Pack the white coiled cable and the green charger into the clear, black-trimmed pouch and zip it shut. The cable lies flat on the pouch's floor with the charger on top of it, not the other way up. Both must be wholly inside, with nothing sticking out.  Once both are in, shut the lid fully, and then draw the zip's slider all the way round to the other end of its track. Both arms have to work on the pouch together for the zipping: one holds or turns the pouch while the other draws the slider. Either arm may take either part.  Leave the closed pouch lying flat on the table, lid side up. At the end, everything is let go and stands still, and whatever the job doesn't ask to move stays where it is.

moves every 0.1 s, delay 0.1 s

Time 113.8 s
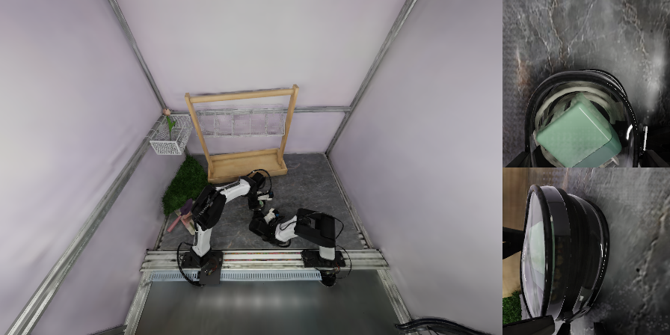C551 R503718334473551582532585458015 L504711346522598501508499400071

R521499505501501497500 L500510497
R521499506 L500510496
R521499506500501499500 L501510496
R518499506 L500510497
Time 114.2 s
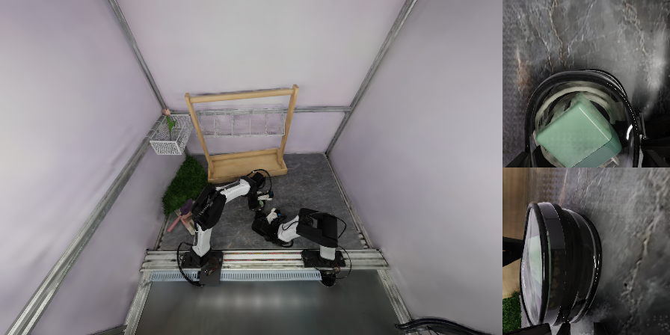C551 R506718334472551581532585458015 L504711346522598501508499400071

R515499505 L500510497
R512499505 L500510497
R511499504 L501510496
R509499503 L501510496
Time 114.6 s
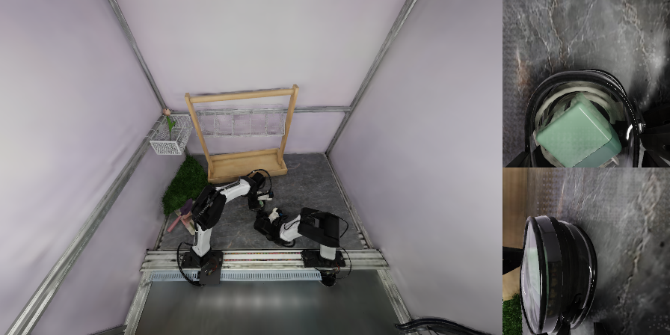C551 R508718335472551581532585458015 L504711346522598501508499400071

R508499503 L500510497
R507499503 L500510497
R507499502 L500510497
R507499502 L500510497
R507499502 L500510497
R507499502 L501510496
R507499502 L501510496
R506499502 L500510497
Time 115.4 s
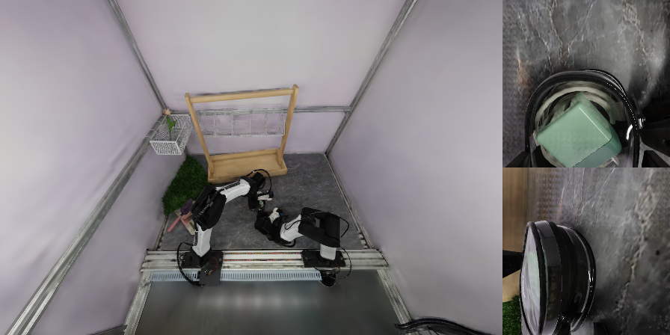C551 R508718335472551581532585458015 L504711346522598501508499400071

R504499502 L500510497
R502499501 L500510497
L500510496
L500510496
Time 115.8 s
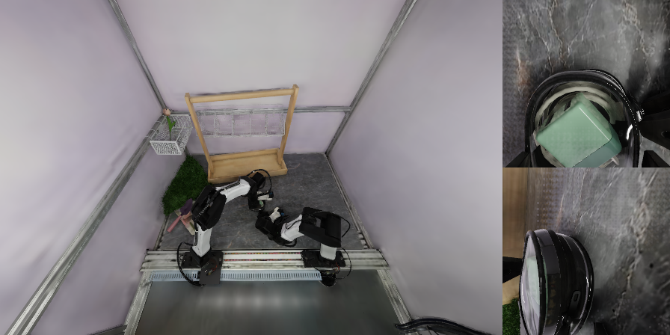C551 R510718335473551582533584457015 L504711346522598501508499400071

L500510496
R502499502500498502500 L500510496
R505499504499496504500 L500510497
R506499504497493507500 L500510497
R504499503496491509500 L500510497
R501499502496489511500 L500510496
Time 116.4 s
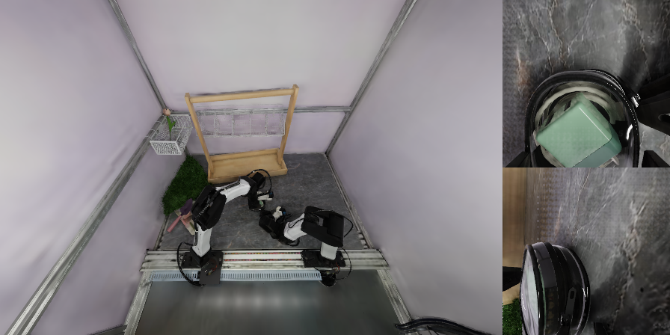C551 R513718337469552579531585457015 L504711346522598501508499400071

R498499501495488512500 L501510496
R496499500496485510500 L501510496
R496499499497482507500 L500510497
R495499499498480504500 L500510497
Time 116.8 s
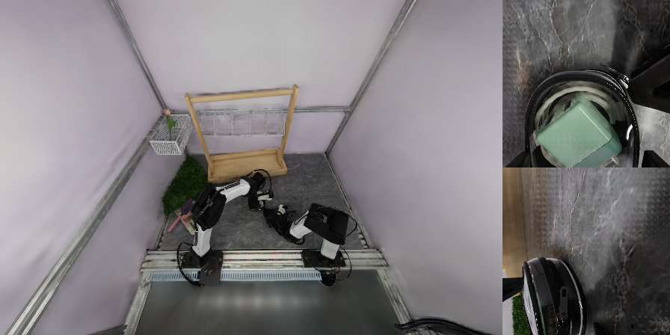C551 R516718338457552574527585456015 L504711346522598501508499400071

R495499499499478503500 L500510497
R494499498500477502500 L500510496
R494499497500476502500 L500510497
R494499496500476501500 L500510497
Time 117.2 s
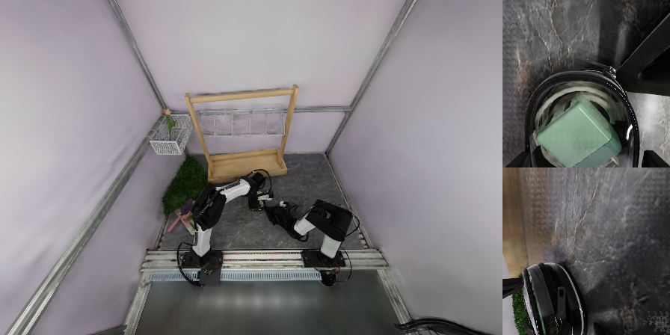C551 R517718340446552566532585458015 L504711346522598501508499400071

R494499496500476501500 L501510496
R494499496500475501500 L501510496
R494499496500475501500 L500510496
R493499496500475501500 L500510497
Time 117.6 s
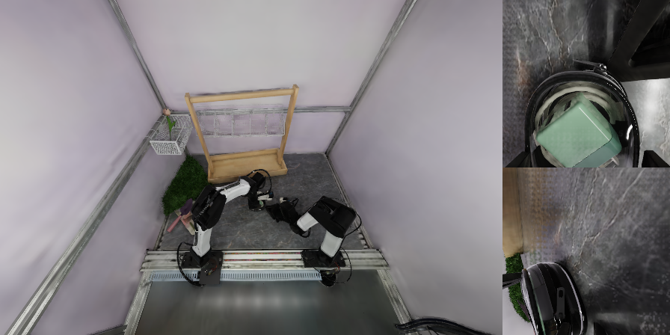C551 R519718342433552553539585465015 L504711346522598501508499400071

R492499496500475501500 L500510497
R492499497500475501500 L500510497
R492499498500475502500 L500510497
R491499498500475502500 L500510496
